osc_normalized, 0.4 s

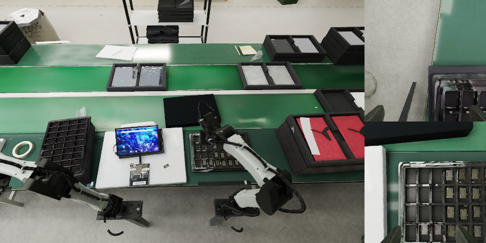R 293 -154 182, 48 1 -88, 0 -100 0, 57. L 95 689 210, -4 29 -96, 99 12 -1, 88. Camera -146 -5 990, 55 -2 -83, -3 -100 1

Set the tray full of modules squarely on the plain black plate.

[0.002, -0.008, 0.077, -0.011, 0.053, -0.021, -0.23, 0.000, 0.000, 0.000, 0.000, 0.000, 0.000, -0.88]
